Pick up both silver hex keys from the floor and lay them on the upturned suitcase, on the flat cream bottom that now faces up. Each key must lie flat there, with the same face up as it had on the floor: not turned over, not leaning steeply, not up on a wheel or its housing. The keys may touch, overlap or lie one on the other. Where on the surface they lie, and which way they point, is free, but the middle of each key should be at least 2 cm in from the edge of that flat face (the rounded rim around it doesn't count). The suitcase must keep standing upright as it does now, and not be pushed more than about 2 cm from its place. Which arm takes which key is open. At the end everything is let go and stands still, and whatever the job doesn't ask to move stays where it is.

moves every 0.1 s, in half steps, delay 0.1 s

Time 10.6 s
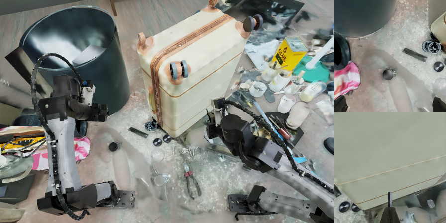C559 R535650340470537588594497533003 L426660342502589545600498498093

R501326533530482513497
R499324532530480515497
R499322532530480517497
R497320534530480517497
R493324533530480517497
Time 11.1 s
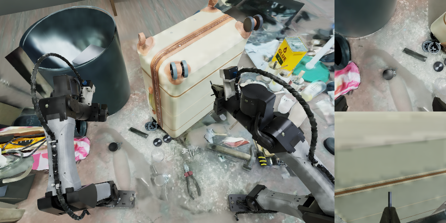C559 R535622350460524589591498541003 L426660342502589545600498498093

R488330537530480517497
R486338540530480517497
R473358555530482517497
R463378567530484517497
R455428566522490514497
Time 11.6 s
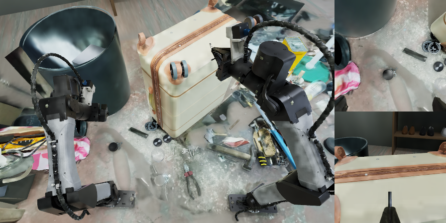C559 R530596364449508586586499551003 L426660342502589545600498498093

R461464555515494510497
R472480538511498508497
R490456513517500511497
R498446500517502511497
R503446494517502509497
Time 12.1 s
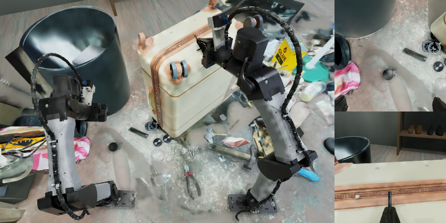C559 R522601378445511583584500555003 L426660342502589545600498498093

R502452498515504508497
R502466502511504506497
R502470502509504505497
R504468499509504505497
R505468495508504503497
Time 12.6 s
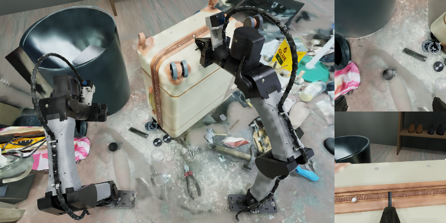C559 R520602379445512583584500555003 L426660342502589545600498498093

R505472497506504503497
R504478499506504503497
R505478497506504503497
R505478495506504503497
R505478495506504503497
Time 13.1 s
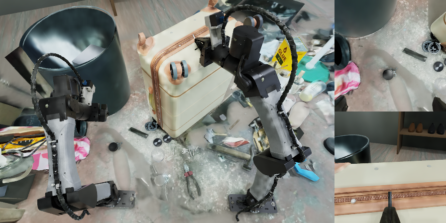C559 R520602380445512583583500555003 L426660342502589545600498498093

R505478495506504503497
R505478495506504503497
R505478495506504503497
R505478495506504503497
R505478495506504503497
R505478497508502503497
R502482498506502503497
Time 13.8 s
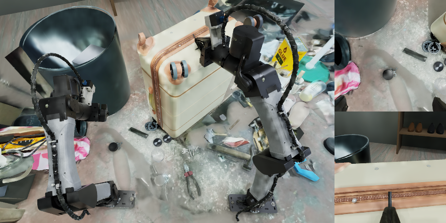C559 R520602379446513583584500555003 L426660342502589545600498498093

R502486500506502503497
R502486498506500503497
R502488498
R500490498
R503494496
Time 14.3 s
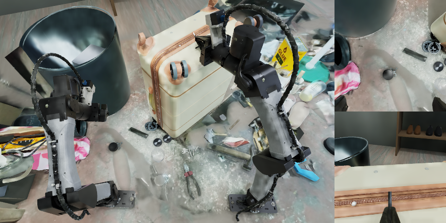C559 R520601380447511584584499554003 L426660342502589545600498498093

R503492494
R503494494
R503494494
R505494495
R505494495
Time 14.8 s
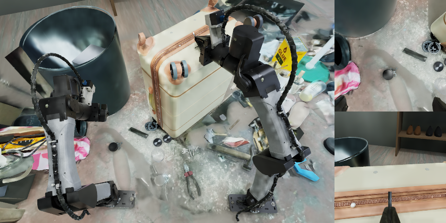C559 R520601380447510584584499554003 L426660342502589545600498498093

R503494494
R501496496
hold
hold
hold
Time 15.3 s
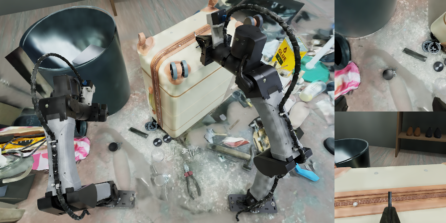C559 R521600379447509584584499554003 L426660342502589545600498498093

hold
R500512502496500499497
R500522502494500497497
R500524502492500497497
R500518498
R500508498498500500519
R500508498496500499519
R500508500496500497515
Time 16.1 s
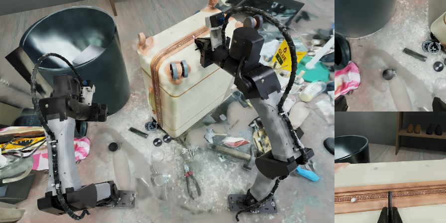C559 R521602379447512584584499554013 L426660342502589545600498498093

R500508500
R500508500
R500508500
R513498480
R526490462
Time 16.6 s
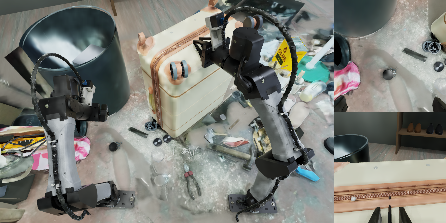C559 R521603379447513584584499554021 L426660342502589545600498498093

R542488438496500497500
R555486422496498497500
R560488416494498497500
R560514426489498492500
R552544437480498487500
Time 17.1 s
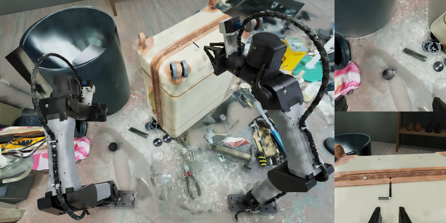C559 R529599366446513583584499554021 L426660342502589545600498498093

R547570447472496484500
R537590459469496481500
R532604463469496479500
R528608464469496479500
R523608467473496482500
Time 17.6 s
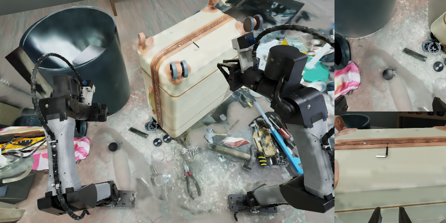C559 R539609355447529580583499555021 L426660342502589545600498498093

R520604473474496484500
R518604474476496484500
R515600480478498484500
R513600482478498484500
R511600483480498485500
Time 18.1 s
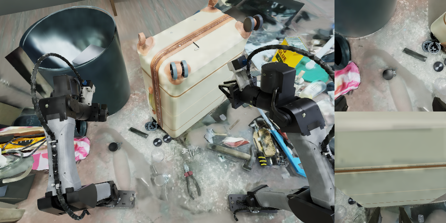C559 R543628349450546573582499557021 L426660342502589545600498498093

R508572489485500490500
R507572491485500490500
R509574491488500488500
R510592489484500485500
R509596491484500485500
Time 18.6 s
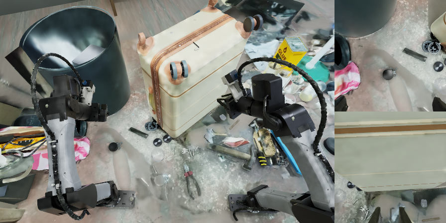C559 R545645346453560565581500558021 L426660342502589545600498498093

R509594495486502486500
R510592498486502486500
R508562499493502491500
R506560499493502491500
R506566499492502489500
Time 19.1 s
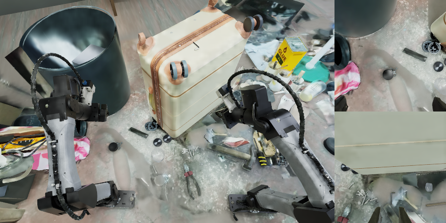C559 R547661344458570558582500558021 L426660342502589545600498498093

R507584495488502486500
R505566497492500489500
R502570498490500488500
R502576500490500488500
R502594498486500486500
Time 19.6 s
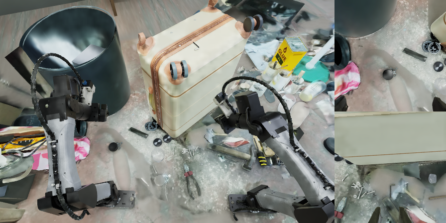C559 R548673342463576554582499557021 L426660342502589545600498498093

R502578498488500488500
R500580500486500488500
R500582502488500488500
R500600498484500485500
R503582496486500486500
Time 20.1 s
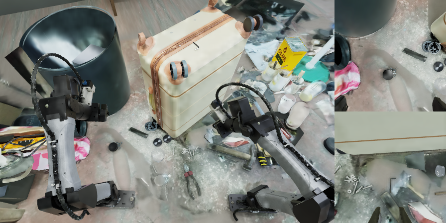C559 R548686341468582547582499558021 L426660342502589545600498498093

R502580498486500486500
R500582500488500488500
R500602498484500485500
R503584494486500488500
R500580498490500488500
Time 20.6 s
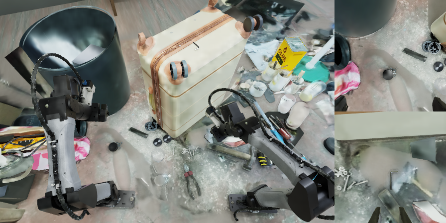C559 R548702341474588538582499558021 L426660342502589545600498498093

R500572502493500491500
R498580502491500491500
R500580498489500490500
R500560498491500493500
R500550498495500493500
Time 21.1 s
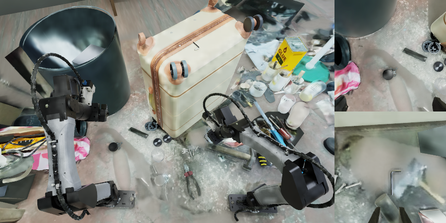C559 R548713341477591534581499558021 L426660342502589545600498498093

R500544498495500493500
R501548494495500493500
R503546492493500493500
R504544490493500495500
R504542490493500495500
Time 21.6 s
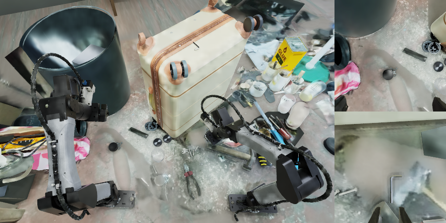C559 R547718343477591533581499559021 L426660342502589545600498498093

R504542490493500495500
R506542489493502493500
R506536487493502493500
R506530487495502493500
R506526485495500495500
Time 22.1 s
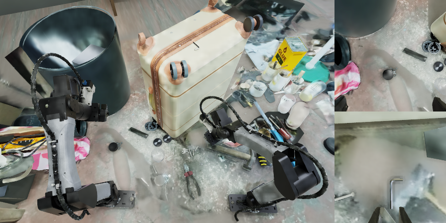C559 R546721344477591534581499559021 L426660342502589545600498498093

R508526485493500495500
R509526483493502495500
R508524485493502495500
R508522485493502495500
R505516491495502495500
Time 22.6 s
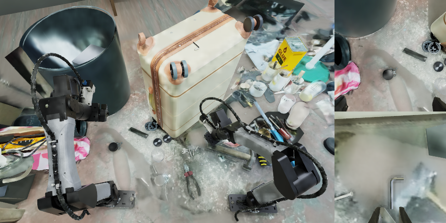C559 R547722343478592532581498559021 L426660342502589545600498498093

R503508494
R501502496
R503502496
hold
hold
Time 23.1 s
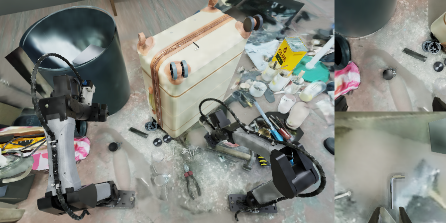C559 R547724342480593532581498558021 L426660342502589545600498498093

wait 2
R496514512
R491526521500498500500
R487530530
R485516532506496503500
R487504532509498505500
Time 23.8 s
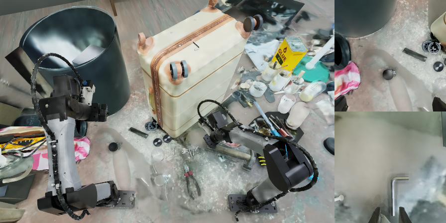C559 R547730342482594527581499558021 L426660342502589545600498498093

R490504527509498505500
R492506525508498503500
R493508521508498503500
R496510515506498503500
R496510514506498503500
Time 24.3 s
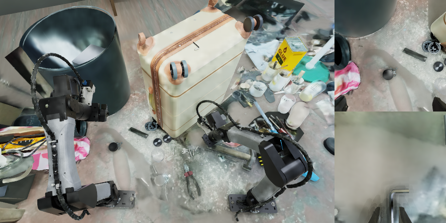C559 R546732344481594529581498558021 L426660342502589545600498498093

R498512510506498503500
R499512506
R501512504
R502512500
R504512499
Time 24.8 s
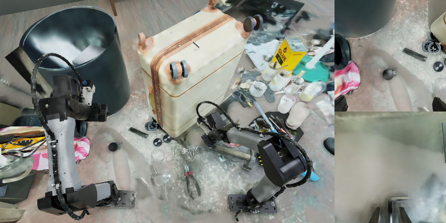C559 R546733345480593532581498558021 L426660342502589545600498498093

R505512497
R505512497
R505512497
R505512497
R505512497
R503512494
R503512494
R503512494496496497478
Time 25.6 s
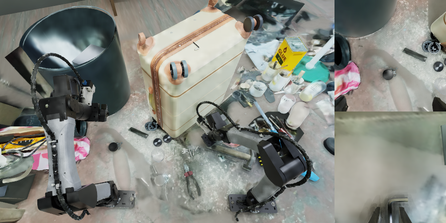C559 R545733346479592532581498558021 L426660342502589545600498498093

R505512495496496497478
R505512493496496497492
R505512493
R505512493
R505512493
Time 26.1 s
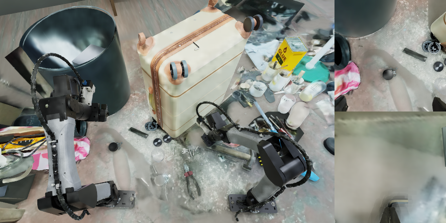C559 R545733346479592533581498559003 L426660342502589545600498498093

R505512493
R505512493
R505512493
R505512493
R505512493
R505512493
R505512493
R505512493
R504502499
R505492507
R505472507498500500497
R505452507
R505406507509502507497
R502362510518502513497
R499322518531502521497
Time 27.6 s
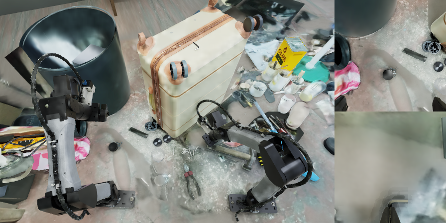C559 R547729344481594529581498559003 L426660342502589545600498498093

R493356521527502518497
R496366514525502520497
R499370506523502520497
R503344507529504525497
R498314514538504530497
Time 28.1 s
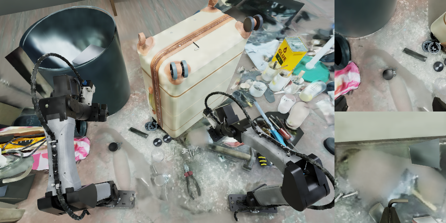C559 R548707346473587543582497557003 L426660342502589545600498498093

R496352514531502525497
R497360508529502525497
R499362504527504524497
R501336504534504528497
R497354506532504525497
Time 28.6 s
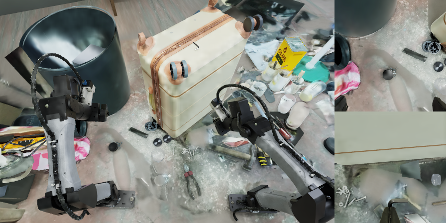C559 R548685348465575556584498555003 L426660342502589545600498498093

R497346506534504526497
R499346504532504525497
R499326506536504528497
R500352502531504525497
R500346498532502525497
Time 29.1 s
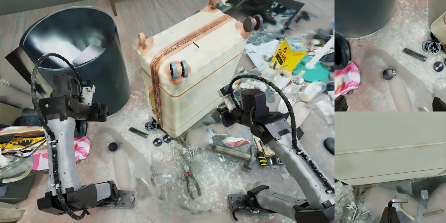C559 R548662350459560569585498552003 L426660342502589545600498498093

R500344498532502525497
R501322504536504528497
R500354502531502523497
R497358504529504523497
R497360508527504522497
